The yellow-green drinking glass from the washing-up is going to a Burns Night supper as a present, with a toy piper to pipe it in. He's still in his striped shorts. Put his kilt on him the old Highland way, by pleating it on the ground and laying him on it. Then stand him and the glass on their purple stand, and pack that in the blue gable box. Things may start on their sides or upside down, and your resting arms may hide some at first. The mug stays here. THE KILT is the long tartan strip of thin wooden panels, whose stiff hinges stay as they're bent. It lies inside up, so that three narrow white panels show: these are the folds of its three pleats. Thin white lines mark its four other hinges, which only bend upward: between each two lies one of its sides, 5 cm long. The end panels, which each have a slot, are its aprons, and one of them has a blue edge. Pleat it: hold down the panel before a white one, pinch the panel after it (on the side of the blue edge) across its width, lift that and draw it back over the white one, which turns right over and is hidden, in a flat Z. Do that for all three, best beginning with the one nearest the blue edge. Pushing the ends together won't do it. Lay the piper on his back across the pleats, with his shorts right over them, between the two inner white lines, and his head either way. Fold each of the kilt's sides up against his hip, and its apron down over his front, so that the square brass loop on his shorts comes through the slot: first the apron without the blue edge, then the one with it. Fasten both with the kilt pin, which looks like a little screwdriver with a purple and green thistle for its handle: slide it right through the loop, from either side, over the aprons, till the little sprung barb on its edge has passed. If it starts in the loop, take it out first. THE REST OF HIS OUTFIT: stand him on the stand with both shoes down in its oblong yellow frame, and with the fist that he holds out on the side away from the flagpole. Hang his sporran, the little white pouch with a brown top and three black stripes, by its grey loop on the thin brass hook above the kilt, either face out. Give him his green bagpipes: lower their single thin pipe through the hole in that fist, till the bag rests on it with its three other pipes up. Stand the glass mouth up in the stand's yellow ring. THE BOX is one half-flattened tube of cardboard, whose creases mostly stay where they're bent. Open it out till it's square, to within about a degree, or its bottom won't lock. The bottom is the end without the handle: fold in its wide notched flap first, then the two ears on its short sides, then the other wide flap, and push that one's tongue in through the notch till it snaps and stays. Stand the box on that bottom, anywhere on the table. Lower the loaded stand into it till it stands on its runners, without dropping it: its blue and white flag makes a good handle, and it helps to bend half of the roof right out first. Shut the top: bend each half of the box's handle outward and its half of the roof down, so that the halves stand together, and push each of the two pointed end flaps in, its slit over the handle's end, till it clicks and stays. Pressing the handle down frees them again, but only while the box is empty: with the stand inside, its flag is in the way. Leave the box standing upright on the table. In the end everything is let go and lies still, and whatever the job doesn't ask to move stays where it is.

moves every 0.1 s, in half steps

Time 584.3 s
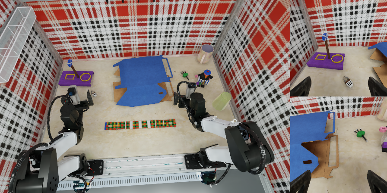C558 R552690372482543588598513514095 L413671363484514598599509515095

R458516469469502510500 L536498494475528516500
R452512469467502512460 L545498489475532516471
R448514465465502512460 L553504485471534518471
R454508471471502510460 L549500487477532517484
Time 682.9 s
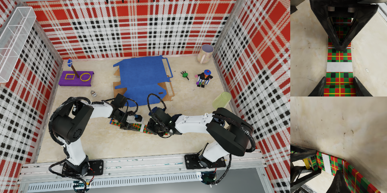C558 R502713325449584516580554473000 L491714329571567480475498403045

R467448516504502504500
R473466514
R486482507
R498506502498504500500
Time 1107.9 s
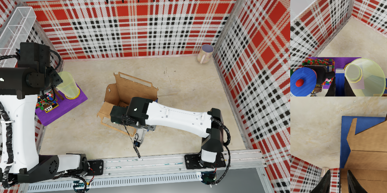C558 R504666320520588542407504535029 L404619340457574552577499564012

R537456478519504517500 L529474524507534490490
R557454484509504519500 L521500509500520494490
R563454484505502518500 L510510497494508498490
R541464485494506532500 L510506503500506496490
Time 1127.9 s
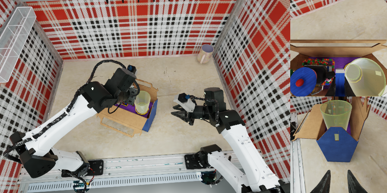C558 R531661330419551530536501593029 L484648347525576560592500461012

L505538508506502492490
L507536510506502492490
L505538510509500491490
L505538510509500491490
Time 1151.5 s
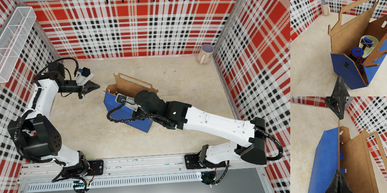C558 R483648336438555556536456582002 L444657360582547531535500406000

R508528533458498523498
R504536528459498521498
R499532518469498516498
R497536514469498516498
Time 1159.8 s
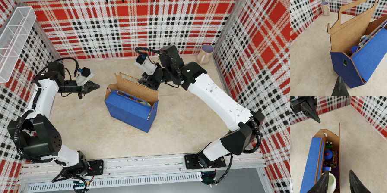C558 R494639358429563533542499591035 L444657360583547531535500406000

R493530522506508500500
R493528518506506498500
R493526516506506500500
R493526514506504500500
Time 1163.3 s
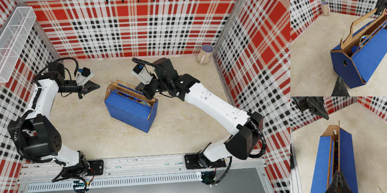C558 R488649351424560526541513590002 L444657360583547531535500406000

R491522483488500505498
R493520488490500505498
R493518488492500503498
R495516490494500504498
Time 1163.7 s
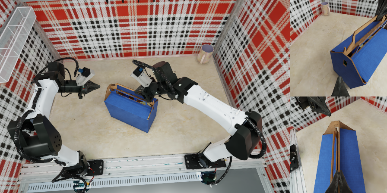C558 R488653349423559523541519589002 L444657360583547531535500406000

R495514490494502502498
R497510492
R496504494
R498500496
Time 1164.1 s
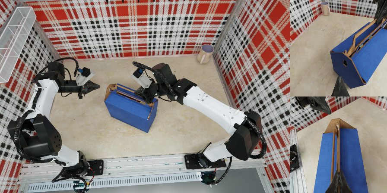C558 R487654349423559522541520589002 L444657360583547531535500406000

R498500496498500500540
R498498496500500500540
R498500496500502500526
hold
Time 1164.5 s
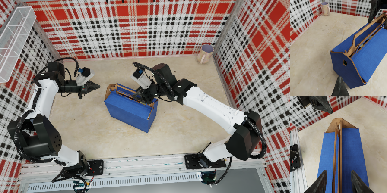C558 R487655348422559520539521589041 L444657360583547531535500406000

hold
R502494504
R505496508502504498500
R509500511500504494500
R507498510500504496500
R507498508500504496500
R506498506500504496500
R506498506500504496500
R506498506500504496500
R506498506500504496500
R506498506500504496500
R506498506
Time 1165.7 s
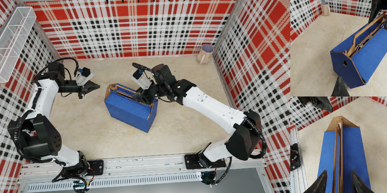C558 R487655347423560520540521589041 L444657360583547531535500406000

R504496506
R502496506
R502496506
R502496506
R502496506
R500496506
R500496506
R502504502501500482500
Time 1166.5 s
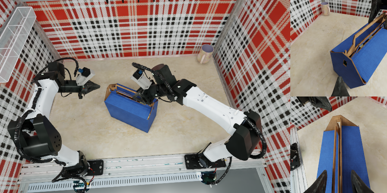C558 R488655347424561521540521589041 L444657360583547531535500406000

R504512498500498466500
R506522496499496452500
R511544489493494443500
R519558483490496437500
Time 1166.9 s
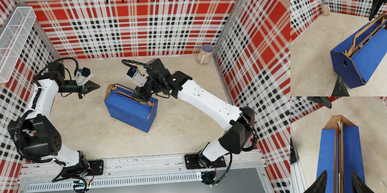C558 R486654348436575520541511591041 L444657360583547531535500406000

R527558484488496435500
R529552482490496435500
R533550482490496435500
R535552480490498437500
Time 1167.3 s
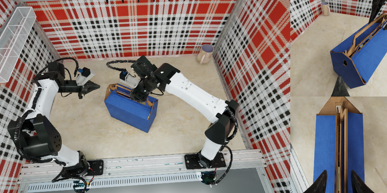C558 R486657347457589516540503592041 L444657360583547531535500406000

R537554480488498441500
R533554486493500457500
R527552492498500474500
R520554493499500484500
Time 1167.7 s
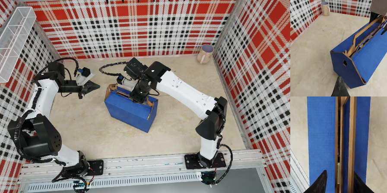C558 R488662345469594514540499592041 L444657360583547531535500406000

R514554495499500490500
R508542497
R506534498
R506526498
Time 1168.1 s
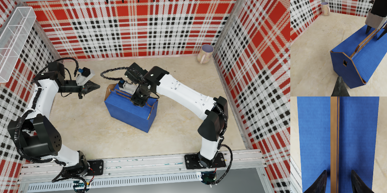C558 R489667345469594515540499592041 L444657360583547531535500406000

R506526498
R510516495497500490500
R513506491493500486500
R513496491493500486500
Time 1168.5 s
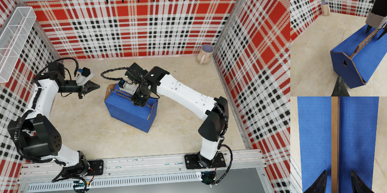C558 R489665345470594515540498592041 L444657360583547531535500406000

R512488493495500488500
R515502491495500488460
R515516491493500488460
R513522491493500488481
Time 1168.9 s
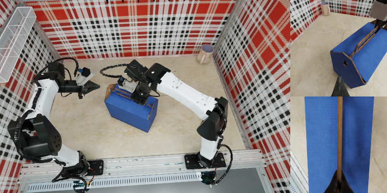C558 R489663345469594514540499592004 L444657360583547531535500406000

R512522495495500488500
R512522495495500488500
R512522495495500488500
R512520495493502490496
R512516497493504492496
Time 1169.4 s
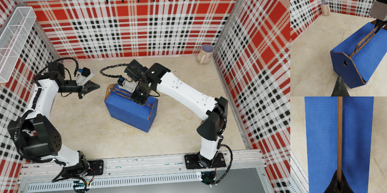C558 R489663345470594514540499592004 L444657360583547531535500406000

R512516497493504492496
R510518497493504492496
R510518495493502492496
R510518495493502492496
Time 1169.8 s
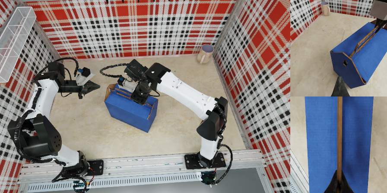C558 R489662345470594514540499592004 L444657360583547531535500406000

R510518495493502492496
R510520495493502492496
R508520495495502492496
R508520495495502492496
R510520495493502492496
R510520495495502492496
R510520495495502492496
R510520495495502492496
R510520495495502492496
R510520495495502492496
R510520495495502492496
R510518495495502492515
R508518495493502492515
R508516495494502494511
hold
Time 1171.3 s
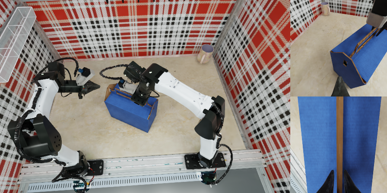C558 R490666344475596511541500591018 L444657360583547531535500406000

R496492502
R496492502
R496498502
R496504504
R496506504
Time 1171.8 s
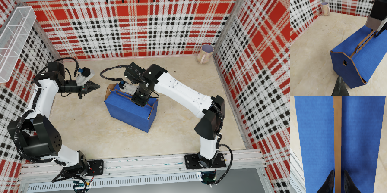C558 R491668343476597510541501591018 L444657360583547531535500406000

R492502505504500506500
R492504505506500506500
R492510505504500506500
R492510505504500506500
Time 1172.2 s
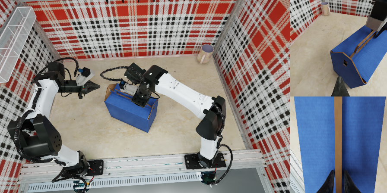C558 R491668343475596511541500591018 L444657360583547531535500406000

R494508508
R492510505502500504482
R492510505502500504482
R494510506502500502495
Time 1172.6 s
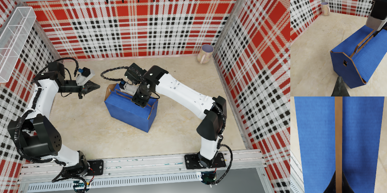C558 R491668344474596511541500591005 L444657360583547531535500406000

R494510504
R494510504
R494510504
R492510503
R492510503
R494510504
R494510504
R492510503
R494510504
R494510504
R494510504
R492510503
R494510504
R494510504
R492510503
R496504502 L510502497
R500500500500500500496 L518504493
L529508488
L529508486
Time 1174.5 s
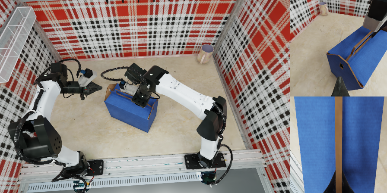C558 R491668344474596511541500591005 L447658358583547529534498406000

L529504490
L524502494
L524502494
L524504494502496504500
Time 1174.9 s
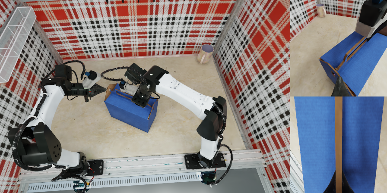C558 R491668344474596511541500591005 L453657355584546528533498406000

L524508494500496504500
L522510495500496504500
L522516497500494504500
L520520497502494504500
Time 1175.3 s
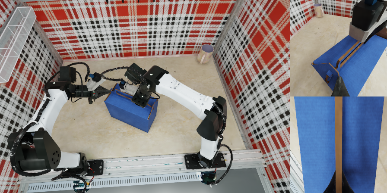C558 R491668344474596511541500591005 L458659353584546528532497405000

L512516501502494506500
L504510506504494504500
L479502519502494504500
L456498525502496504500
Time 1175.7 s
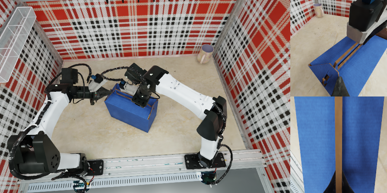C558 R491668344474596511541500591005 L458659353584546529533498406000

L444492531
L442490532
L455494521
L474494506
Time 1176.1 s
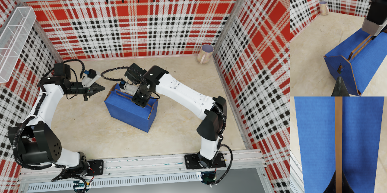C558 R491668344474596511541500591005 L450658358582548531536499407000

L480492505
L480492507
L477490511
L479492509
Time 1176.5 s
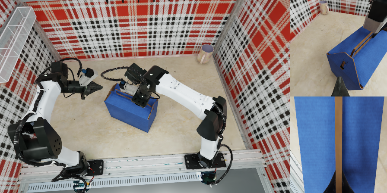C558 R491668344474596511541500591005 L447657359582549530535499406000

L481492509
L481492509
L481492509
L486494507
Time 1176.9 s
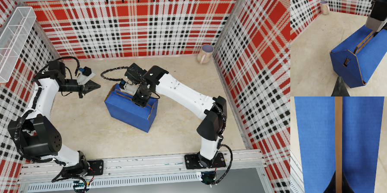C558 R491668344474596511541500591005 L445656360582549530535500406000

L492494503
L494494504
L494496504
L494496506
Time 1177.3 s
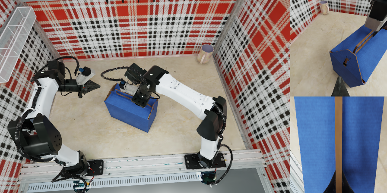C558 R491668344474596511541500591005 L444656360582549530534500406000

L494496506
L494496506
L494496506
L494496506
L496496506
L496496506
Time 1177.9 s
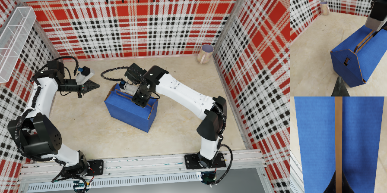C558 R491668344474596511541500591005 L444656360582548530534499406000

L498498504
L498498502
L498498502
hold
R500500500500500500526
R500500500500500500526
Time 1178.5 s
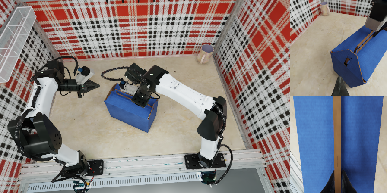C558 R491668344474596512541499591020 L444656361583548530534500406000

R498500500500500500518
R498500496
R498500496
R498500496
R492464498503498512500
R486430501506498526500
R486404501512496533500
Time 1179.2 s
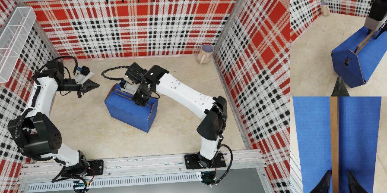C558 R491667344473596511541501591030 L444655361583547530534500406000

R488380503518496539500
R498374502519500541500
R506378498519504543500
R529400490527512546500
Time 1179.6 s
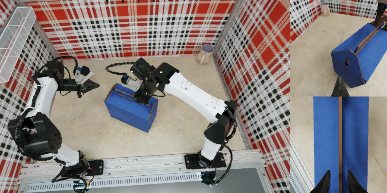C558 R492657343461591515541503591030 L444655361583547530534500406000

R549424481531520546500
R558440472535524550500
R551430479543526557500
R522430499539520549500
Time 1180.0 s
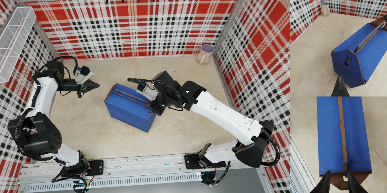C558 R505657334450582527549501587030 L444655361583547530534499406000

R522430503537522550470
R524436499537524552470
R524448497529520542489
R522450497529518542500
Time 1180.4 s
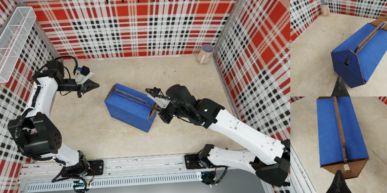C558 R511656330441570540555500583000 L444655361583547530534499406000

R514456505529518542500
R516472503526516538500
R510464507524514536500
R499454516524512534500
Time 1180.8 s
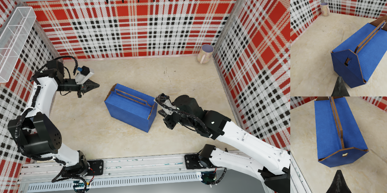C558 R515661327437563546559500580000 L444655361583547530534499406000

R495458516522512529500
R495460514520510527500
R495456514520510527500
R495454516520508527500
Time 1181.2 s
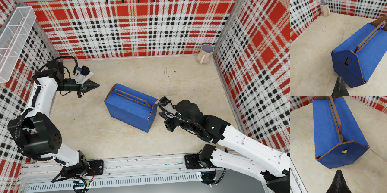C558 R516664327436559549561500579000 L444655361583547530534499406000

R495454514520508525500
R495454514518508525500
R493448514517508523500
R493442516517508523500
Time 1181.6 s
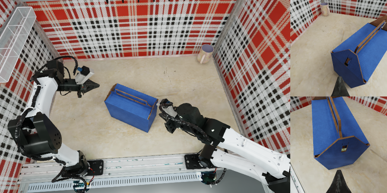C558 R516666327436557551562499578000 L444655361583547530534499406000

R491442513515504519500
R491444511513500517500
R491446511513500517500
R491446511513500517500
R491446509513502517500
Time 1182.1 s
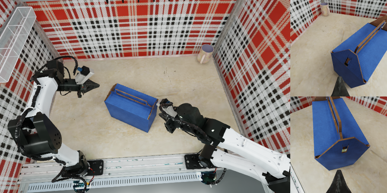C558 R516666327435557551562500579000 L444655361583547530534499406000

R491446511513502517500
R491446511513502517500
R491446511513502517500
R491446509513500517500
R491446511513500517500
R491446511513502517500
R491446511513502517500
R493446512513502517500
R491446511513502517500
R491446511513502517500
R500500500500500500500
hold
R500496500
R500482504504502506500
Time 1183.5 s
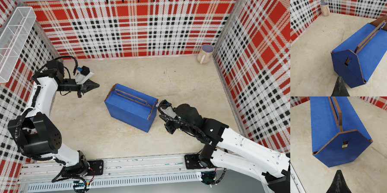C558 R517669326438561549562499579000 L444655361583547530534499406000

R498472506507502508500
R498476506505500508500
R498488502504500504500
R498494502502500502500
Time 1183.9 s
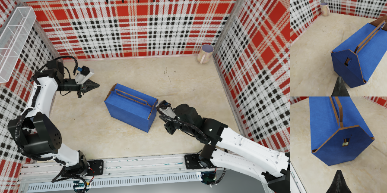C558 R517671326439562548562499579000 L444655361583547530534499406000

R498490502
R496480506506500506500
R496474506507500508500
R496472506507500508500
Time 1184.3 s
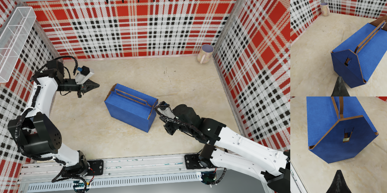C558 R518673325440565547562499579000 L444655361583547530534499406000

R496470506507502510500
R494468508507502510500
R494468508507502510500
R494468508507500510500
R494466508509500511500
R494466508509500511500
R494466506509500511500
R494466508509502513500
R494466508509502513500
R494466508509502513500
R494464508509500513500
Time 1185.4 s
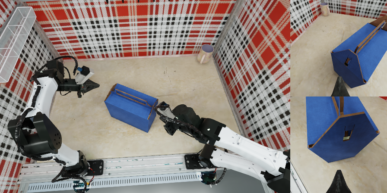C558 R518673325441566547561499579000 L444655361583547530534500406000

R492464507509500513500
R492464507509500513500
R494464508509500513500
R494464508509502513500
R494464508509502513500
R494464508509502513500
R494464508509502513500
R494464508509500513500
R491432515517504521500
R489402521526506530500
R489388523528506534500
R486382525530506536500
R486380525530506536500
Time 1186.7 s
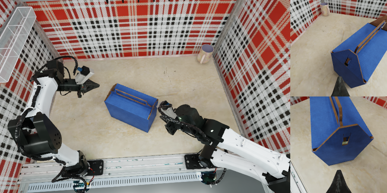C558 R518669326437560549562499579000 L444655361583547530534500406000

R484376525530506536500
R487386523528506534500
R489398521524506530500
R491418517519506523500
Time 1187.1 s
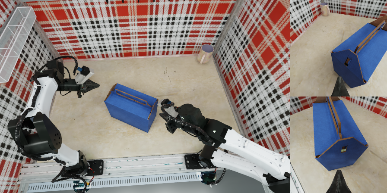C558 R517665327435555552562499578000 L444655361583547530534500406000

R491430515517504519500
R491436513515504519500
R491440511513502517500
R491446511511502517500
R491448509511502515500
R491446509511502515500
R491446509511502517500
R491444509511502517500
R491444509513502517500
R491444509513502517500
R493444510513502517500
R493444510513502517500
R491444509513502517500
R491446509511502517500
R491446509511502517500
R493444510513502517500
R493444510513502517500
R491444509513502517500
R491446509511502517500
R500500500500500500500
hold
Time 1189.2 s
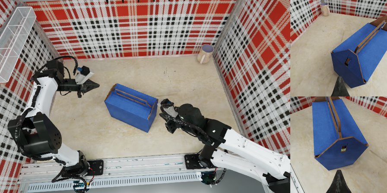C558 R517666327436557552562499578000 L444655361583547530534500406000

hold
R498482502504500506500
R496472504507500508500
R496478504506500506500
